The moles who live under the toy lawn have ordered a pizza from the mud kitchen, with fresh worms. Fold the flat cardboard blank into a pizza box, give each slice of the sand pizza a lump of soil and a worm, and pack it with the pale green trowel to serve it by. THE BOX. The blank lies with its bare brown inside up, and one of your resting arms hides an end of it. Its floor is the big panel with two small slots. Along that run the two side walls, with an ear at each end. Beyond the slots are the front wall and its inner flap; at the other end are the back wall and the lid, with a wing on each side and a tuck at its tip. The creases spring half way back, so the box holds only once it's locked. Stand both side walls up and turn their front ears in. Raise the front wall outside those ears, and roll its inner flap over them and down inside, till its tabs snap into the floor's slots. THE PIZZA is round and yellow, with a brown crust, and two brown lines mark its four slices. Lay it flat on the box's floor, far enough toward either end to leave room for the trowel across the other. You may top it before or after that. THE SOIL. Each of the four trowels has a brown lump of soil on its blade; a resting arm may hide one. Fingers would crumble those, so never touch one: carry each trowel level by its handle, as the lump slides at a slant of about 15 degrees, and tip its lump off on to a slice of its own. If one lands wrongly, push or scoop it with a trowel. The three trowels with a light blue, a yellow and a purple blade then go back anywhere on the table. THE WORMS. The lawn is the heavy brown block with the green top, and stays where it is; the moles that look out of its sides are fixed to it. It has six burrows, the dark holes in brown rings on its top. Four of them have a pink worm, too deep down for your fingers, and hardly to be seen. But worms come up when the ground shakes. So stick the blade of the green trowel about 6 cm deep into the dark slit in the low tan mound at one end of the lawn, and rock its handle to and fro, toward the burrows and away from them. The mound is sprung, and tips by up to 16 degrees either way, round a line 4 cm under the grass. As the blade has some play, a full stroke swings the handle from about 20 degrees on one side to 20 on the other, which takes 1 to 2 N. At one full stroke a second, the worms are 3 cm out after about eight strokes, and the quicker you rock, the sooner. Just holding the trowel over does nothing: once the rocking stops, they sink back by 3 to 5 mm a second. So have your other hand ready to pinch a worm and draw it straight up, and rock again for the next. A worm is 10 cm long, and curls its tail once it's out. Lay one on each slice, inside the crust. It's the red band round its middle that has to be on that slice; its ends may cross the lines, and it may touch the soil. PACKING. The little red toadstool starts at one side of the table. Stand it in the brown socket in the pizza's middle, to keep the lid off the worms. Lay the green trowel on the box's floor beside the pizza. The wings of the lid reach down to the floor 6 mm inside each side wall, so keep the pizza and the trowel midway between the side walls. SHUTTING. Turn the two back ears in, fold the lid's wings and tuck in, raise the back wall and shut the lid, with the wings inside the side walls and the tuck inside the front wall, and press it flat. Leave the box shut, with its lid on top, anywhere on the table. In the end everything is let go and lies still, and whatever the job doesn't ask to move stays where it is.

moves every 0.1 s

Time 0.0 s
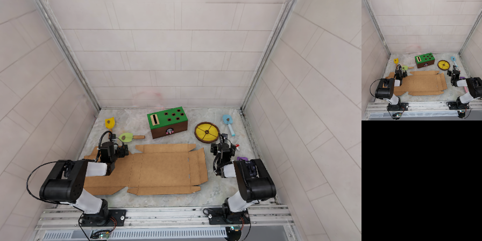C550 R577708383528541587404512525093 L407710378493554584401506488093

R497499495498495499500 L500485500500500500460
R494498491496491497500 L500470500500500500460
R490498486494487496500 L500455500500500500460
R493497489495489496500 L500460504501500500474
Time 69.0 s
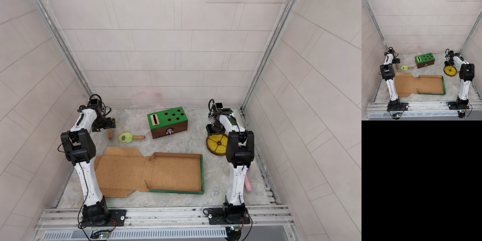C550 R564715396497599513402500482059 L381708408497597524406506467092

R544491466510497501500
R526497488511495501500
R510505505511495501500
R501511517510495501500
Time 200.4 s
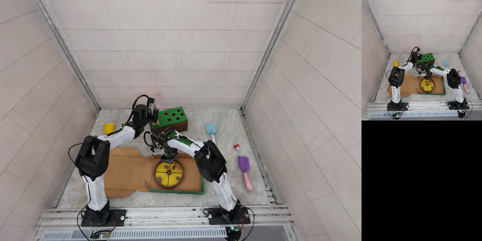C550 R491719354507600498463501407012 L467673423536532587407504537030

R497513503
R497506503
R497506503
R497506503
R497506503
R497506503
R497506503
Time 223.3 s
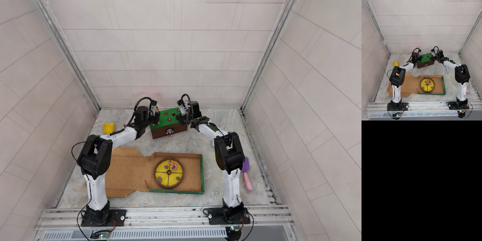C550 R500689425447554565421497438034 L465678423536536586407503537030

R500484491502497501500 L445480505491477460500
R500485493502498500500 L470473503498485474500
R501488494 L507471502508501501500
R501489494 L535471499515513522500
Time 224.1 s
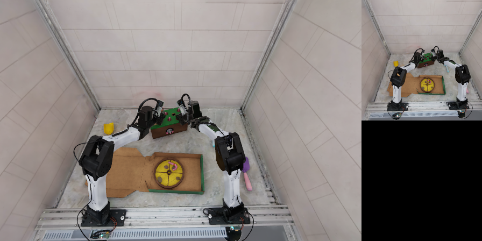C550 R500688424446554565422497438034 L478674420541533585414483548030

R501489494 L484493505500497497500
R501490494 L454492511490484474500
R489491491 L434493512485475457500
R478494488 L420490511484470449500
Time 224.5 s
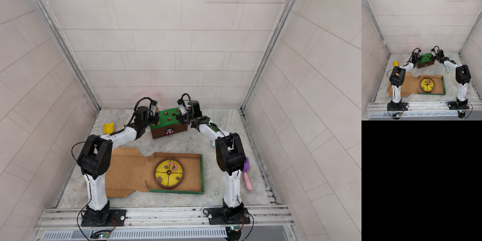C550 R499686423446553565422498437034 L465678423535535587407503537030

R470496486 L446474506491477460500
R468496487 L471461503498486475500
R478502494 L514456501509503506500
R486506502500503501500 L549453497518518531500
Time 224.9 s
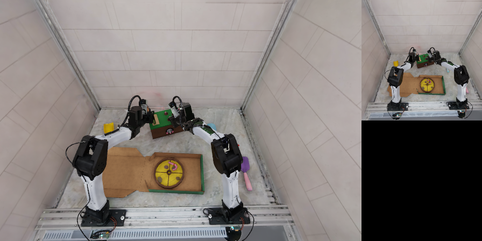C550 R488686418444554563425498434034 L459677423533536587406522527030

R494512509500503501500 L539464499517515526500
R495519513501503501500 L519485500511507513500
R494525514 L497503501504501504500
R493527514 L490504503
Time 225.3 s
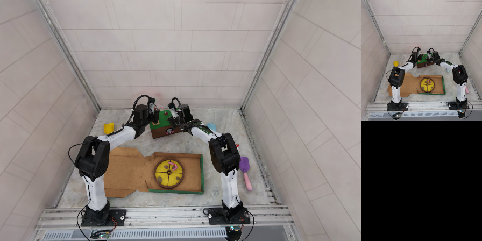C550 R487691420445554564424498435034 L468673422537533587408505538030

R494518511 L494499504
R495510508 L499496503
R497503507 L499497502
R497502506 L499497502
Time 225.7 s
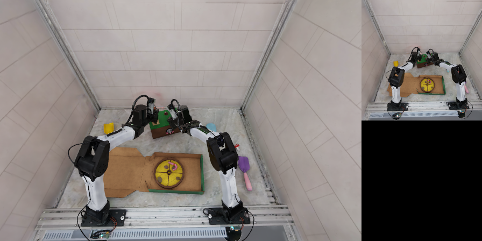C550 R486693421445554564424498435034 L467673422537532587407505537030

R498503506 L500498502
R498504505 L499498502
R498504505 L499498502
R498504505 L499498502
R498504505 L499498502
R498504505 L499498502
R498504505 L499498502
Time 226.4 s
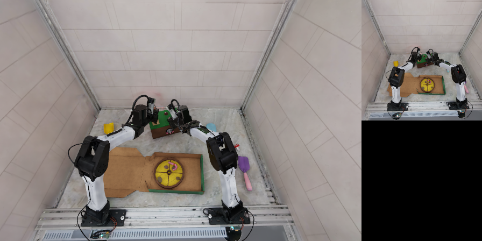C550 R486694422445553565423498436034 L467672422537532587407504538030

R498503504 L499499502
R499502502
R499502501
hold
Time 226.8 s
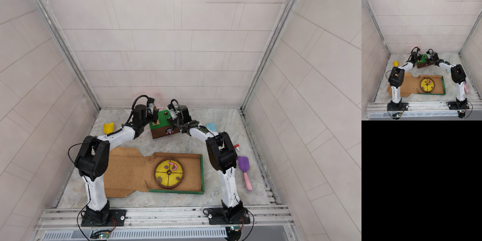C550 R486694422445553565423498436034 L467672423537531588407504538030

hold
hold
hold
hold
hold
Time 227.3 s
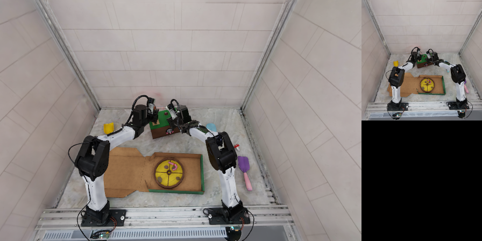C550 R485694422445552565423498436034 L467672423537531588407504538030

R501502499
R501502499
R501502499
R501502499499500500495
R501502499499500500495
R501502499499500500492
R501502499499500499492
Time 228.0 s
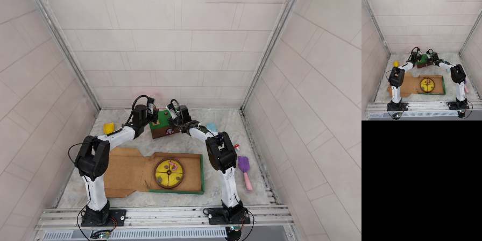C550 R485694422445552565423498436025 L467672423537531588407504538030

R501502499499500499492
R501502499499500499492
R501502499499500499492
R501502499499500499492
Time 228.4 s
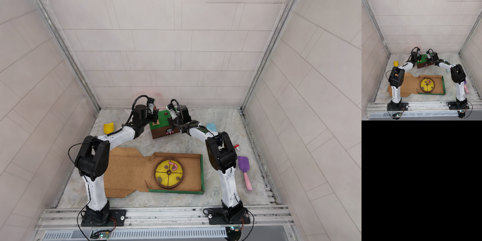C550 R485694422445552565423498436014 L467672423537531588407504538030

R501501499499500500494
R501501500499500500495
R501501500499500500495
R501501500499500500495
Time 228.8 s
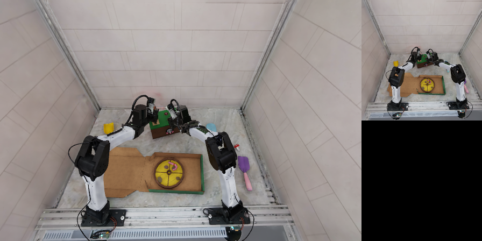C550 R485694422445553565423498436011 L467672423537531588407504538030

R501501500500500500506
R501501500
R501501500
R502501500
R501494500
R501486500
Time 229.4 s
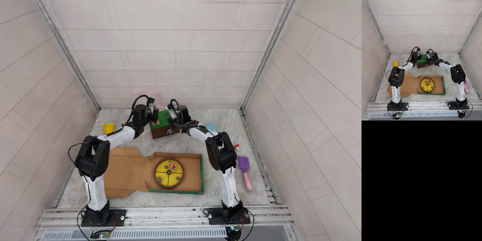C550 R485694422445553565423498436011 L467672423537531588407504538030

R502475500
R502464500
R501452499
R502443499
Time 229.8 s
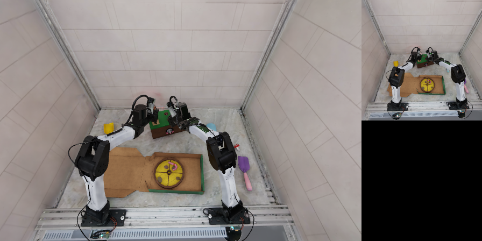C550 R485690423446556563423497436012 L467672423537531588407504538030

R502436498503500501500
R503431498504500502500
R510434484498502500500
R516440471492503498500
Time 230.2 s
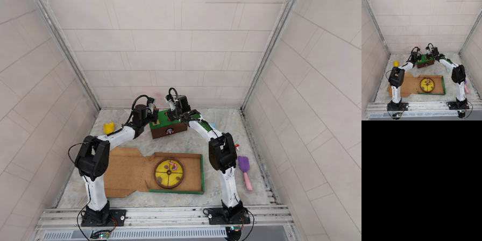C550 R485678423447558562422497437012 L467672423537531588407504538030

R527456451482506495500
R535471436475508492500
R542489427470510489500
R542501423468511487500
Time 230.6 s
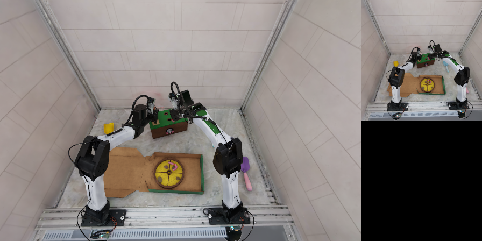C550 R494672408456574551418490444012 L467672423537531588407504538030

R542514421467512485500
R542520419467512484500
R543522420469513484500
R545524420471513483500
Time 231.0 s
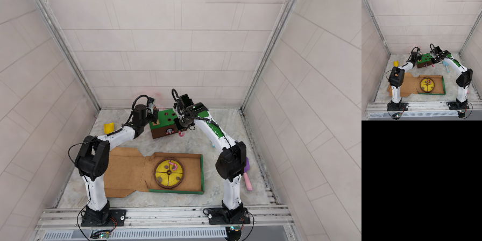C550 R505681386473592529410487457012 L467672423537531588407504538030

R544528422473513483500
R543529425475512482500
R540533430478511483500
R538535434480510483500
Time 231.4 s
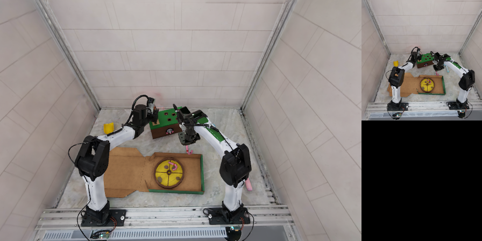C550 R517694364492600506405494470012 L467672423537531588407504538030

R528522454487508488500
R518506473494505493500
R510499488497503496500
R508502490497502496500
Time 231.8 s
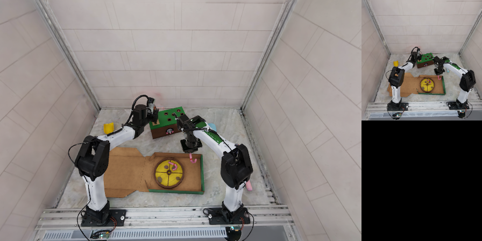C550 R521699357500600498403499475012 L467672423537531588407504538030

R507502490496501497500
R507502490496500497500
R507502490496500497500
R507501490496500497500
R507501490496500497500
R507501490497500497500
R507501490497500497500
R507501490497500497500
R507501490496500497500
R507501490496500497500
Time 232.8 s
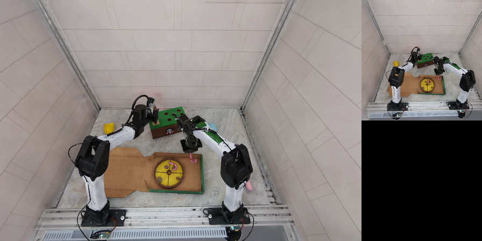C550 R522699357500600498403500475012 L467672423537531588407504538030

R507501490497500498500
R506501490497500498500
R506501491497500498500
R505500492497500498500
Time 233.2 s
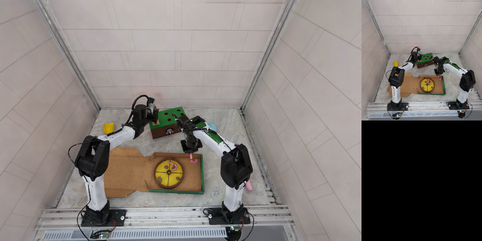C550 R522700356501600497403500475012 L467672423537531588407504538030

R505500492497500498500
R505500492497500498500
R505500492497500498500
R505500492497500498500
R505500493
R504500494
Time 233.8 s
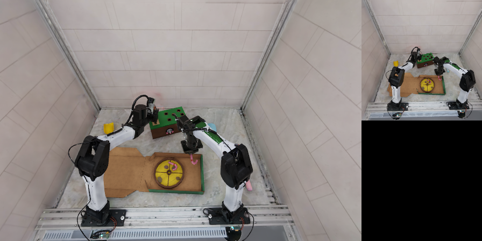C550 R523700355502600495403501475012 L467672423537531588407504538030

R503500496
R502500497
R502500498
R502500498
R501500498
R501500498
R501500498
R502500498
R502500498
R502500498
R501499498
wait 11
R489501500501510500500
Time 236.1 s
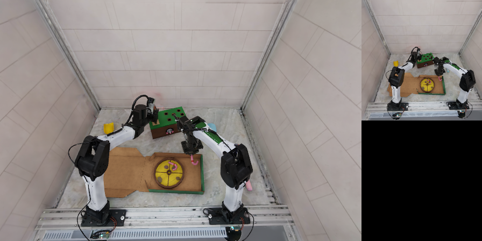C550 R523700354503600494403502476012 L467672423537531588407504538030

R478503499502520500500
R469505500502528501500
R465507503502533501500
R462509508502537501500
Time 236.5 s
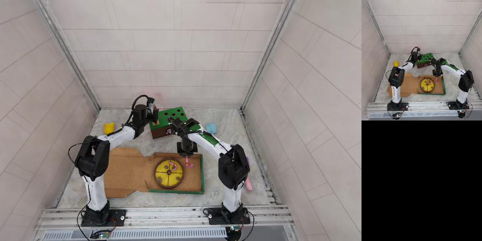C550 R516700350503600494400503498012 L467672423537531588407504538030

R461511509501538501500
R460511508501539502500
R461510507501539502500
R460510506501539502500
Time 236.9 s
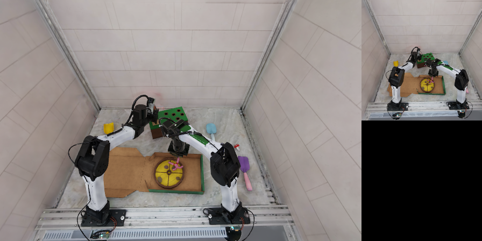C550 R506702349502600495405504532012 L467672423537531588407504538030

R460510505501539502500
R460511505500539502500
R461512504499539502500
R467515505499534502500
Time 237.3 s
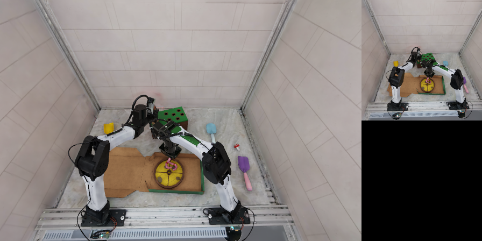C550 R494704348499600496422502563012 L467672423537531588407504538030

R474519503499528501500
R483524503499519501500
R488528505499512501500
R491531506499506501500
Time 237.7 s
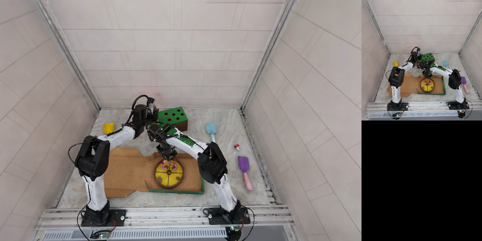C550 R490708347498600497435502576012 L467672423537531588407504538030

R494536505499503500500
R494537505
R494537505
R494528505
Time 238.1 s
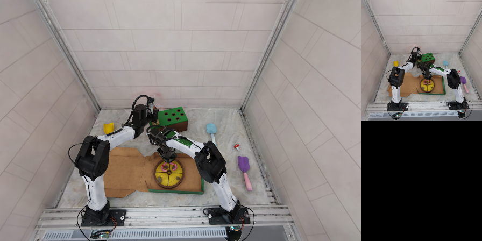C550 R490716346499600496436502577012 L467672423537531588407504538030

R494521505
R495515504
R496514504
R497513503
